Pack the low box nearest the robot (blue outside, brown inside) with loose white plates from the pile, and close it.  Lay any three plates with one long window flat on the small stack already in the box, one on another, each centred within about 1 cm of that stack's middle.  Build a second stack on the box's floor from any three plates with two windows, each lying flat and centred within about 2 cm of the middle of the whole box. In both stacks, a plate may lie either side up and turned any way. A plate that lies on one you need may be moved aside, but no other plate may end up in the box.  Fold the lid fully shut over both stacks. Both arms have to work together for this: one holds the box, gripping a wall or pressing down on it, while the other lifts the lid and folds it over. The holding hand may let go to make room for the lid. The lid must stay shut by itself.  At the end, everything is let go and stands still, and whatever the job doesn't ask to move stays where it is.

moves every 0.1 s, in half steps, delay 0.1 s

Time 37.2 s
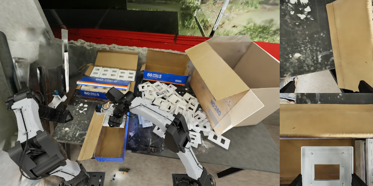C550 R467677348451587505508498600067 L406664340531591529593477473088

R494504495
R494504495
R495504494
R495504494
R495504494
R495534494500500498490
R497562494504502496490
R499590494501504494490
R498590498
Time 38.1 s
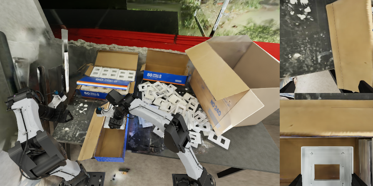C550 R468686346455589503507500600067 L406663340531590529594476474088

R491566509506504503490
R491590507
R493616507
R494616505
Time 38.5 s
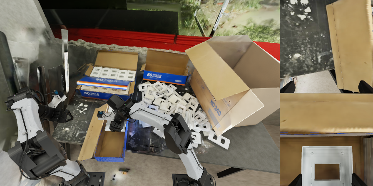C550 R468694347453588506508497600067 L406663340531590529594477474088

R494582505
R491546509
R491532509504502504490
R495536506
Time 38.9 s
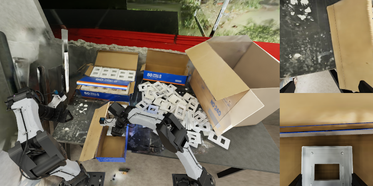C550 R468705346454589505508498600067 L406663340531590529594477474088

R498532504502502500517
R502528502500502500517
R502522500500502498513
R502518500
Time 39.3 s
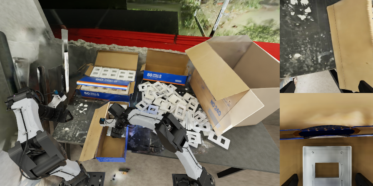C550 R467706347453588506508497600082 L406663340531590529594477474088

R502518500
R504518500
R502470500502502500500
R500420502504502502500
R500372502504510504500
R498328504507520507500
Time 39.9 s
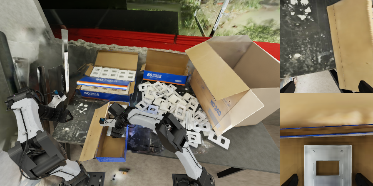C550 R467702347454589505508498600082 L406663340531590529594477474088

R504358500507518507500
R524370496505530506500
R541388492502542500500
R557422505502552502493
